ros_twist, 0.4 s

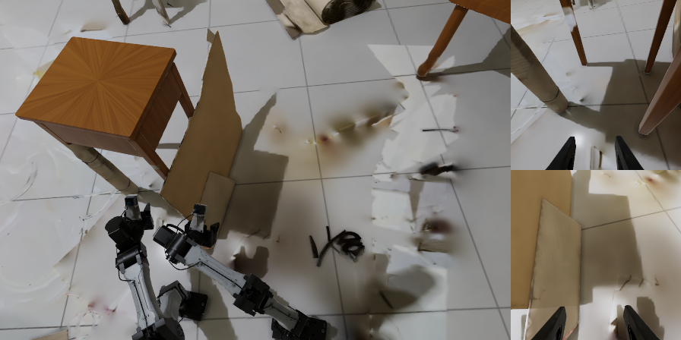R 266 135 241, 72 -14 -68, -9 -99 10, 55. L 281 398 265, 85 30 -44, 27 -95 -14, 39. Camera 24 -176 1267, 42 17 -89, 20 -98 -9

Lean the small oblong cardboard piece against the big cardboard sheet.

finished: true
